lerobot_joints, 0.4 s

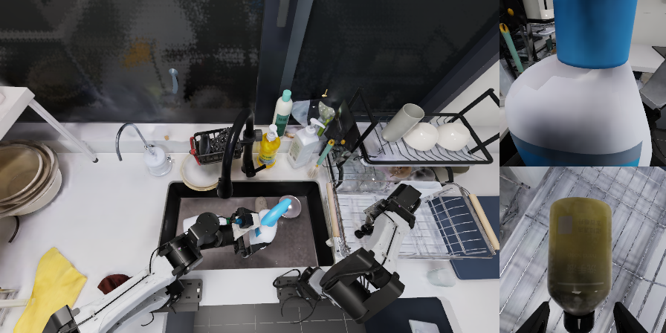R joints -48 82 60 -42 13 13, 197 -508 331, 12 -47 -87, -91 -41 9, 62. L joints -48 53 30 8 30 5, 151 -68 434, 18 -96 -22, -98 -19 3, 82. Camera -3 4 1079, 50 -5 -87, -3 -100 4
{"right_j1.pos": -48.4, "right_j2.pos": 81.5, "right_j3.pos": 60.2, "right_j4.pos": -42.2, "right_j5.pos": 12.9, "right_j6.pos": 13.0, "right_grip.pos": 66, "left_j1.pos": -48.3, "left_j2.pos": 52.6, "left_j3.pos": 30.1, "left_j4.pos": 8.3, "left_j5.pos": 30.5, "left_j6.pos": 5.5, "left_grip.pos": 87}

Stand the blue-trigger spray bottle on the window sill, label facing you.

{"right_j1.pos": -48.4, "right_j2.pos": 81.5, "right_j3.pos": 60.2, "right_j4.pos": -42.2, "right_j5.pos": 12.9, "right_j6.pos": 13.0, "right_grip.pos": 66, "left_j1.pos": -32.7, "left_j2.pos": 33.1, "left_j3.pos": 46.3, "left_j4.pos": -19.3, "left_j5.pos": 31.4, "left_j6.pos": 2.4, "left_grip.pos": 44}
